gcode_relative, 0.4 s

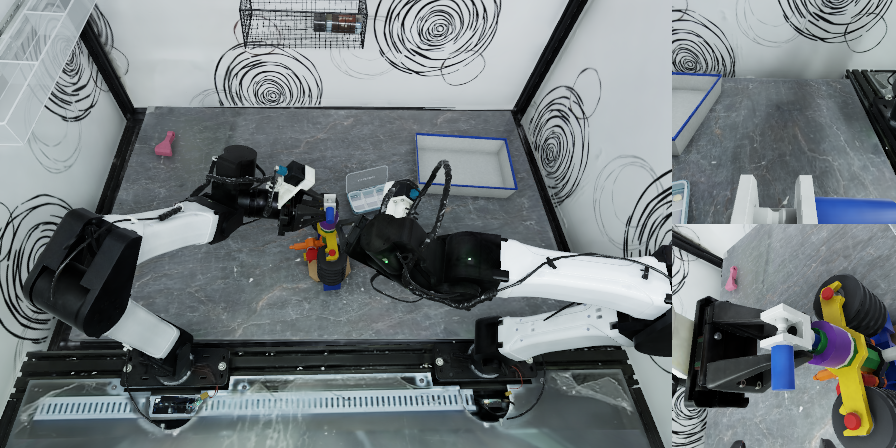R 169 -27 262, 71 50 -50, -1 -70 -71, 35. L 249 11 208, 0 -98 -19, -100 0 0, 26. Camera -196 20 860, 53 -4 -85, -3 -100 3

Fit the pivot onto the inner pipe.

T1 G91 G1 X21.0 Y14.6 Z-14.0 A2.7 B-1.0 C0.1 S34.3
T2 G91 G1 X0.2 Y-0.4 Z0.0 A0.1 B-0.4 C-0.3 S14.0
